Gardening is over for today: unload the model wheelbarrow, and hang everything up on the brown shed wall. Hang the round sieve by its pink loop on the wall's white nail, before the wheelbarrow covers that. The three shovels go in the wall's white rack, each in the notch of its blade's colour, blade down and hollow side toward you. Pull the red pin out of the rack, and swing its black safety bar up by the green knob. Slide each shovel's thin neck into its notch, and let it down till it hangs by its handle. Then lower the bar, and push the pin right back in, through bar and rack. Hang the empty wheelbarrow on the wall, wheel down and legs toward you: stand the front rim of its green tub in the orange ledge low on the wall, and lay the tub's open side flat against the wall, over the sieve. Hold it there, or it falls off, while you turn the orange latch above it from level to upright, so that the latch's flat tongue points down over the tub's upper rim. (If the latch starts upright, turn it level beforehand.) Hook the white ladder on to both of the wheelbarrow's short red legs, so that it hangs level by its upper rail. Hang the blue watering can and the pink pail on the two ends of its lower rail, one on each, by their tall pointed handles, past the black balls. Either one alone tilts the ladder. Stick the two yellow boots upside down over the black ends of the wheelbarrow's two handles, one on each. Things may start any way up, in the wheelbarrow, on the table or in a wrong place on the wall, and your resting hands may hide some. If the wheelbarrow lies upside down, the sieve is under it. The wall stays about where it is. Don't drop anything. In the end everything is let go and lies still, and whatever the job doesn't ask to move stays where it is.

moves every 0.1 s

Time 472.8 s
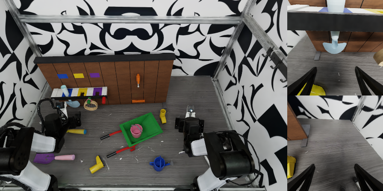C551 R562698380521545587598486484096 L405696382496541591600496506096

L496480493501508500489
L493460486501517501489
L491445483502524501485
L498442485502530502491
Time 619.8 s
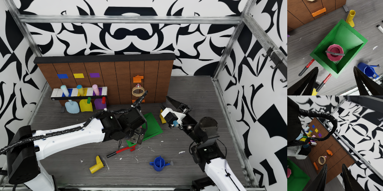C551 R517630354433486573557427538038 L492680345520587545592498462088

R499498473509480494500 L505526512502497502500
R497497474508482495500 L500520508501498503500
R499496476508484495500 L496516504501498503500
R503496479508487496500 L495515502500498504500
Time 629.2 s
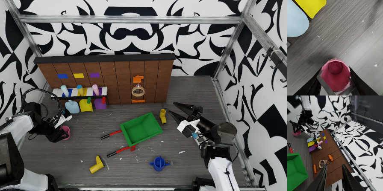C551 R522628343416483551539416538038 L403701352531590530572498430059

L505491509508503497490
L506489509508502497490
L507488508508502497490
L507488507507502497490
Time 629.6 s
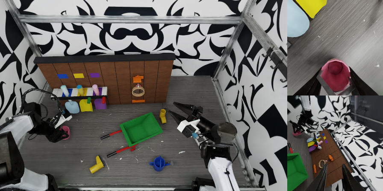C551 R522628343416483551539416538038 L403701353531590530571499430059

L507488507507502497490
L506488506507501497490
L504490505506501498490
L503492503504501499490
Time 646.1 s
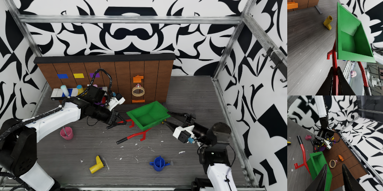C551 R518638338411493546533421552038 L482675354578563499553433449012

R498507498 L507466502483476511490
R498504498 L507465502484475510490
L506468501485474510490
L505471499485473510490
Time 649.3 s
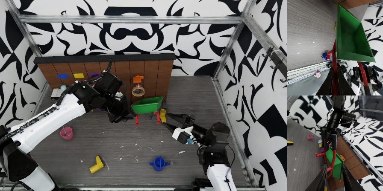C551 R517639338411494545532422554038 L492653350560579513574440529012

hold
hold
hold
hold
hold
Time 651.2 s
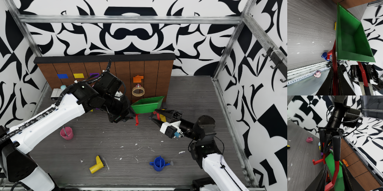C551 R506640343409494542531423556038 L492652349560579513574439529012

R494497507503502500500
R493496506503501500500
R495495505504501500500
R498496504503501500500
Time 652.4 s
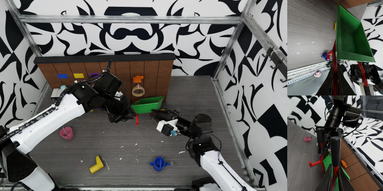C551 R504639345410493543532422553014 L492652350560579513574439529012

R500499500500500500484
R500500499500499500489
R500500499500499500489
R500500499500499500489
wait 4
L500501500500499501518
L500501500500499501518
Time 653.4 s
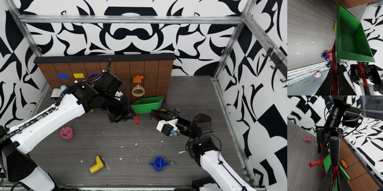C551 R504640345410493543532422554011 L492652350561578513573438528021

L499501500500499501515
R500496499 L497503498
R500496499 L497503498
R500496499 L497503498
R500496499 L497503498
R500496499 L497503498
R500496499 L494499497
R501497500 L491495497
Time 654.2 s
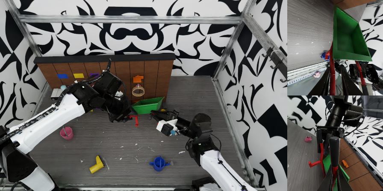C551 R504640345410494543531423555011 L492652350561578513573439529028

R501497500 L489491497
R501496500 L489487498
R500497500 L488486498
R500497500 L488485498
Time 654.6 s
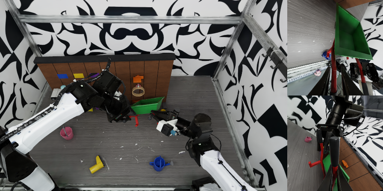C551 R504640345410494543531422555011 L491651349559580512574440530028

R500497500 L484480497
R501498500 L481476497
L476468495
L472464492
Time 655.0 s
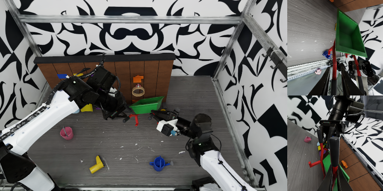C551 R504639345410493543532422554011 L487645349559580514574440531028

L474474493505496496500
L477487495508490494500
L481500498511485493500
L486503509514480492500
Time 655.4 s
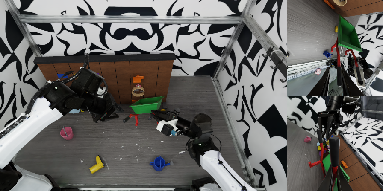C551 R504639345410493543532422554011 L479642346561576523569435533028

L490502518517477490500
L493501522518476489500
R499501507493500504490 L492498523519475488500
R499502515486499508490 L492495524520474487500
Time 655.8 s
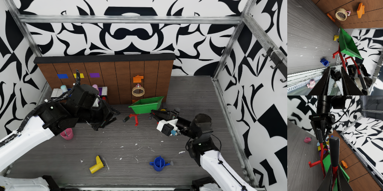C551 R504639345410492543533424556011 L475647348558568545557427537028

R498504521481498512490 L490493524521473487500
R498503524478498514490 L489492524521473487500
R500499524478498515490 L487492524521472487500
R501494523479498516490 L486492524520472486500
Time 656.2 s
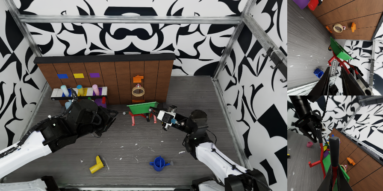C551 R503642353410492543539443572011 L472650351551555566544417535028

R501493523479497516490 L484492522520472486500
R500495523479497516490 L483490521520472486500
R499499530480497514490 L482489520521472486500
R499502537483497513490 L481489519521472486500
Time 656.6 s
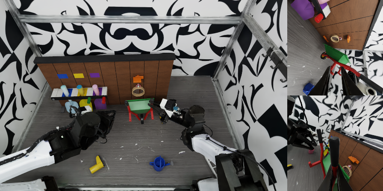C551 R503641361410488542543463582011 L469652354538539584529409529028

R500502529488498509490 L483487515516478488500
R501503527493499506490 L484488513514480489500
R500502522496500503490 L486490511513483490500
R500504526 L487497509511484492500
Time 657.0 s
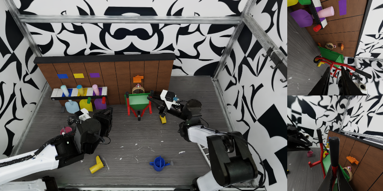C551 R502641369410485541544470585011 L466651357526525593517404521028

R501508525497501501490 L488500507509486494500
R501510519496501501490 L490497506507489495500
R501509512496501500490 L488498506509487494500
R501507507496501500490 L487501506510485493500
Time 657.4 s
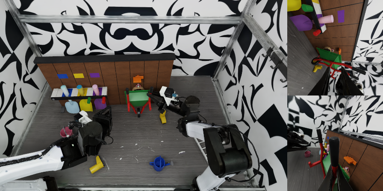C551 R502642374410485541544471585011 L464651359517517597510402515028

R502506505497501500490 L487505506510484494500
R502506505496501500490 L489501504508488495500
R502507505496501500490 L487496504509488495500
R502507505496501500490 L487496503509487495500
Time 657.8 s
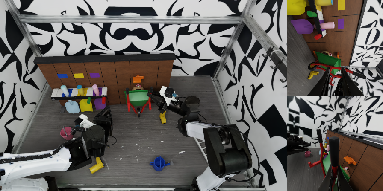C551 R502641374410485541544470585011 L462652360507509599504400509028

R502506505496501500490 L487502503509486496500
R501506505496501500490 L488504502508487497500
R500505503497500500490 L488500501506490497500
R500504502 L490496500505494498500
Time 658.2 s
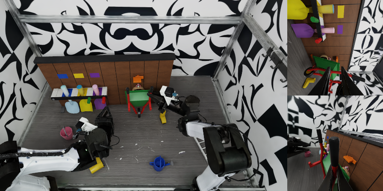C551 R503643375410485542544472585011 L460653361497503600499400503028

R500503502 L492496499503496499500
L494500499501498501500
L495503499500498502500
L496504499500498503500
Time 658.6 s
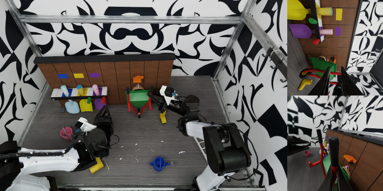C551 R503643375410486542544473586011 L459652361495501600497400501028

L496504499
L498503500
L500502500
hold
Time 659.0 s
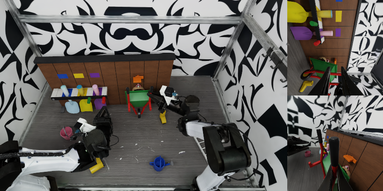C551 R503643375410486542544473586011 L458652361494500600499400500028

hold
hold
hold
R500499511501501500490
R500499522501502500490
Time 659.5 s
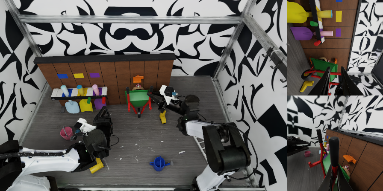C551 R502643377410486542545473585011 L458652361494500600500400500028

R499500528
R500501526
R500503522
R499504521
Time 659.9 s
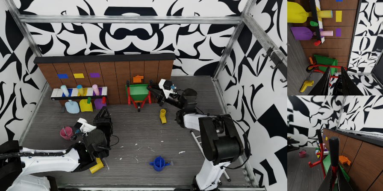C551 R502643385411485543546472585011 L458652361494500600500400500028

R499504518
R499503515
R500503509
R501503506503502499490
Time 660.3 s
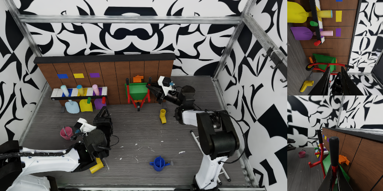C551 R501645389410486542544476586011 L458652361494500600500400500028

R502506504504502499490
R502510503504502499490
R502507502505502499490
R503506499505502499490
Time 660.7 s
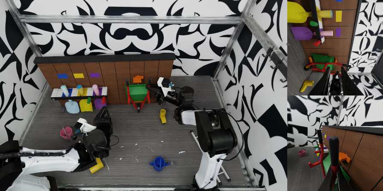C551 R501648390410487542544477587011 L458652361494500600500400500028

R503505496506502499490
R503506495506503500490
R503507493506503500490
R503509492505503499490
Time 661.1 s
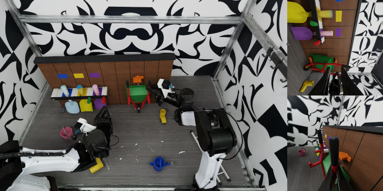C551 R501649389410486542544475586011 L458652361494500600500400500028

R503509492504503499490
R503508493503502499490
R502506495502502500490
R502504496
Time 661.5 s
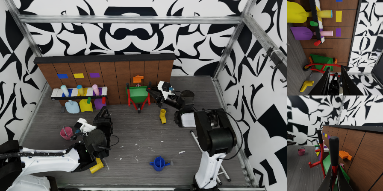C551 R502650388411486543545474585011 L458652361494500600500400500028

R502505496
R501506497
R501506497
R501505498
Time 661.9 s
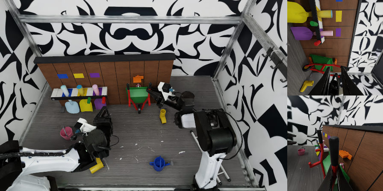C551 R502651387411485543546473585011 L458652361494500600500400500028

R501502499
hold
hold
hold
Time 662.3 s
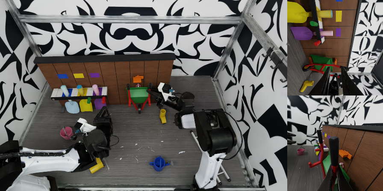C551 R502651387411485544546473584011 L458652361494500600500400500028

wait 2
R499499509495500500490
R499496518490500501490
R499494527485500500490
R499493530483500500490
R500495524486500500490
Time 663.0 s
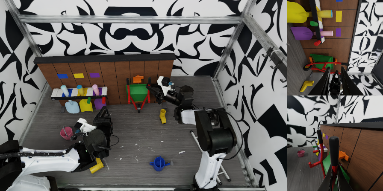C551 R501649393411490545546482587011 L458653361494501600500400501028

R500497521488501500490
R500498519489501500490
R500498519489501499490
R501499516491501499490
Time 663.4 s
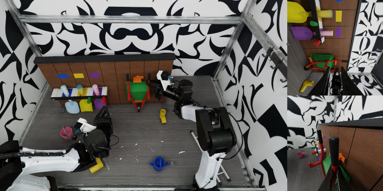C551 R501648398411494546546489588011 L458652361494500600500400500028

R501500514492501500490
R502500514492501500490
R502500515492500500490
R501500515492500500490
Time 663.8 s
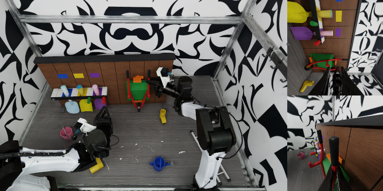C551 R501647401411496546546494588011 L458652361494500600500400500028

R501500513493500500490
R501501510495501499490
R501501507496500499490
R501502506497500499490
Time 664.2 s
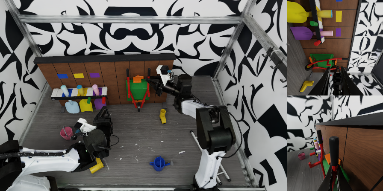C551 R501647402411498546546496589011 L458652361494500600500400500028

R501502505497500500490
R501502505
R501502504
R501502503
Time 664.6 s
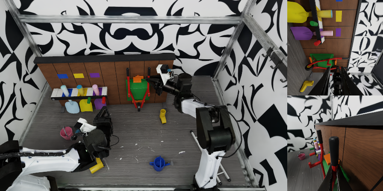C551 R501647403411498546546497589011 L458652361494500600500400500028

R501502502
R501502501
R501502501
R501502500
R501502500
R500502500
R500502500
R500502500
R501502500
R501502500
hold
hold
R500502500
R500502500
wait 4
L514496502
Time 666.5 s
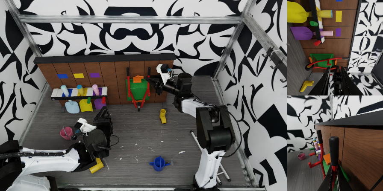C551 R501647404411499546546498589011 L458652361494500600500400500028

L528492503
L535491504
L533494511
L529497519
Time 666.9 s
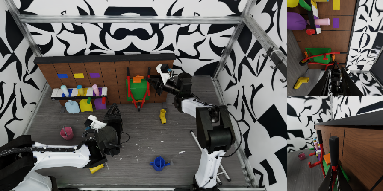C551 R501647404411499546546498589011 L470649363495500600498400500028

L527498525
L528501528
L526503531
L526505532
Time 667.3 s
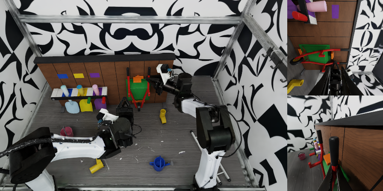C551 R501647404411499546546498589011 L480648371493500600498400500028

L526507534
L526508534
L524509533499502502500
L517509524499502502500
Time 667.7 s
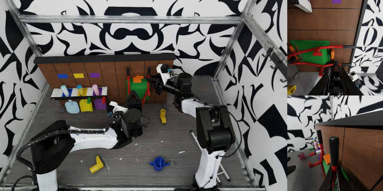C551 R501647404411499546546498589011 L489649381492500600499400500028

L512508522499502502500
L508507520
L508506522
L507507519
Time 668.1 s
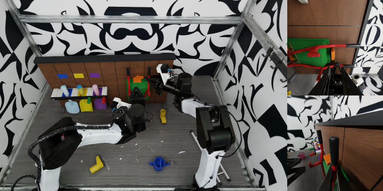C551 R501647404411499546546498589011 L491650387492500600499400500028

L506508516
L505507513
L505507513
L504507513
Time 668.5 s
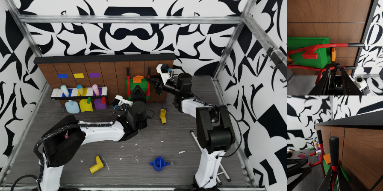C551 R501647404411498546546498589011 L493650390493500600499400500028

L504507513
L503507512
L502506509
L502506506
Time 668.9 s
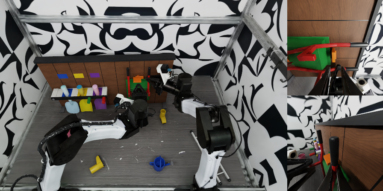C551 R501647404411498546546498589011 L494651393493500600499400500028

L501506504
L501506504
L501506504
L501506504
L501505504
L500503503
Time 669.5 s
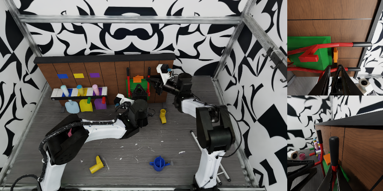C551 R501647404411498546546498589011 L494652393494501600500400501028

hold
hold
hold
hold
L499499509
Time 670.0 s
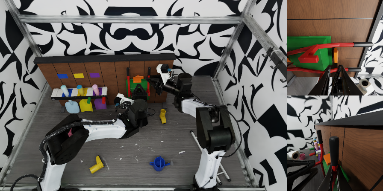C551 R501647404411498546546498589011 L494652394494501600500400501028

L499499517500500499500
L499500521500501498500
L499503518
L501504513
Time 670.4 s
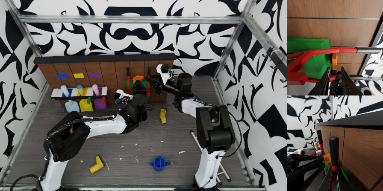C551 R501647404411498546546498589011 L493652400494500600498400500028

L503503510
L502502509
L501502509
L500503509
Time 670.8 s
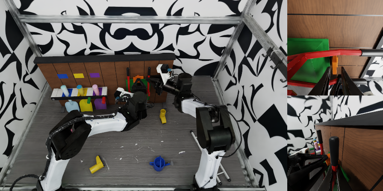C551 R501647404411498546546498589011 L494652403495501600498400501028

L500503509
L501503507
L501502504
L501502502
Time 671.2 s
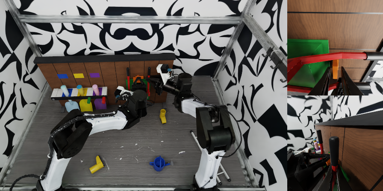C551 R501647404411498546546498589011 L494652405495501600498400501028

L500502501
hold
hold
hold
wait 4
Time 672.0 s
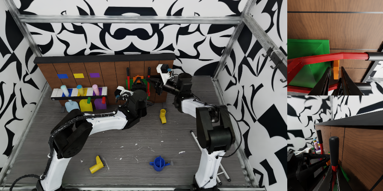C551 R501647404411498546546498589011 L494652405495501600498400501028

L500500500500500500480
L500500500500500500480
L500500499500500500489
hold
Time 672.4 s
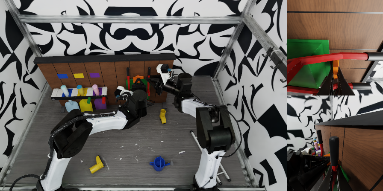C551 R501647404411498546546498589011 L494652405495501600498400501010

hold
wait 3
L500501500500499508500
L500501500499499515500
L500501500499499522500
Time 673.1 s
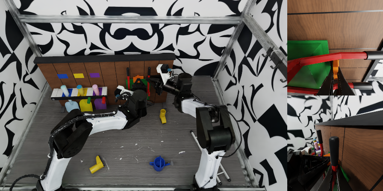C551 R501647404411498546546498589011 L494652405495501600504400501010

L500501500498499526500
L500501500498499528500
L500501500498499529500
L500501500498499530500
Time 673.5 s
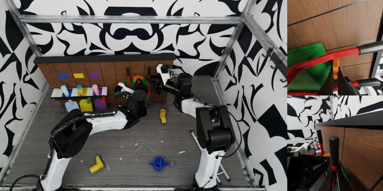C551 R501647404411498546546498589011 L494652406495501600527404502010

L500501500498499531500
L499501500498499531500
L499501500498499531500
L499500499498499531500
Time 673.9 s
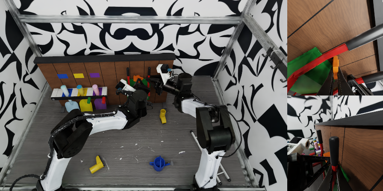C551 R501647404411498546546498589011 L495652406494501600552414504010

L499501499498499531500
L499500500498499530500
L499500500498499530500
L499500499498499530500
